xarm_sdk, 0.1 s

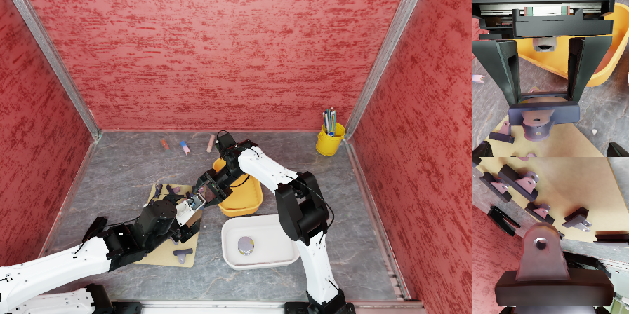R 310 47 142, -32 71 -62, -62 -66 -43, 50. L 254 74 174, 74 -39 -54, -65 -63 -43, 79. Camera -128 -62 888, 63 0 -77, 0 -100 0
right.set_servo_cartesian([310.1, 47.0, 142.5, -145.4, 40.8, -19.2])
right.set_gripper_position(467)
left.set_servo_cartesian([254.1, 73.7, 174.4, -141.8, -46.3, -75.3])
left.set_gripper_position(736)

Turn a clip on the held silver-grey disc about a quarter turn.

right.set_servo_cartesian([311.2, 46.5, 138.4, -146.1, 41.1, -19.7])
right.set_gripper_position(370)
left.set_servo_cartesian([256.4, 75.0, 175.7, -140.4, -47.2, -75.4])
left.set_gripper_position(743)
